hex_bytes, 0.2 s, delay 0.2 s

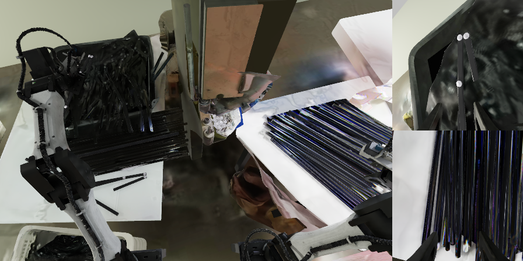R 549 660 193, -20 94 28, 62 -9 78, 50. L -434 600 529, -15 63 76, 87 45 -20, 39. Camera 798, 0 89 46, 100 0 0

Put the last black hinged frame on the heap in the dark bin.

80080080080080080078B7C287A72D7A37C1875929
